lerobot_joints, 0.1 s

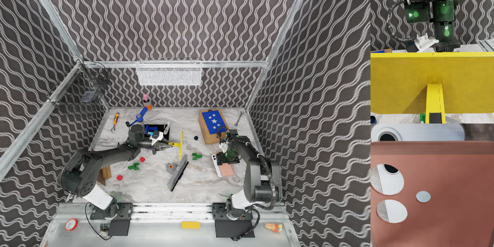R joints -2 88 53 -55 -5 -11, 244 -298 56, -1 9 -100, 16 -98 -9, 75. L joints -24 94 43 36 67 17, 283 11 203, -2 -99 -11, -100 3 -5, 14. Camera -105 -61 883, 62 0 -79, 0 -100 1
{"right_j1.pos": -1.9, "right_j2.pos": 87.9, "right_j3.pos": 52.6, "right_j4.pos": -54.9, "right_j5.pos": -5.0, "right_j6.pos": -11.3, "right_grip.pos": 80, "left_j1.pos": -23.8, "left_j2.pos": 94.1, "left_j3.pos": 43.4, "left_j4.pos": 36.0, "left_j5.pos": 67.2, "left_j6.pos": 17.2, "left_grip.pos": 15}

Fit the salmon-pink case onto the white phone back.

{"right_j1.pos": -6.8, "right_j2.pos": 86.4, "right_j3.pos": 47.1, "right_j4.pos": -48.0, "right_j5.pos": -12.9, "right_j6.pos": -17.6, "right_grip.pos": 69, "left_j1.pos": -25.1, "left_j2.pos": 89.6, "left_j3.pos": 49.2, "left_j4.pos": 11.2, "left_j5.pos": 62.7, "left_j6.pos": 32.3, "left_grip.pos": 0}
